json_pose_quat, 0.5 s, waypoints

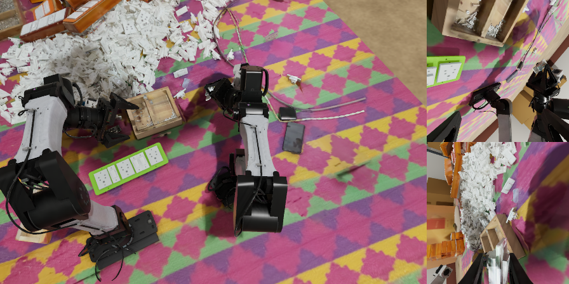R 262 -218 154, 83 29 -48, -35 -40 -85, 30. L 246 46 181, -8 -75 -65, 41 -62 67, 93. Camera -197 4 864, 38 -19 -91, -45 -90 1
{"right": {"position": [0.262, -0.218, 0.154], "rotation": [0.373, -0.760, 0.399, -0.351], "gripper": 0.030}, "left": {"position": [0.246, 0.046, 0.181], "rotation": [0.399, 0.892, 0.173, -0.125], "gripper": 0.093}}

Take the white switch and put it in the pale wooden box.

{"right": {"position": [0.263, -0.100, 0.191], "rotation": [0.536, -0.743, 0.234, -0.326], "gripper": 0.015}, "left": {"position": [0.264, 0.022, 0.210], "rotation": [0.398, 0.760, 0.420, -0.295], "gripper": 0.095}}
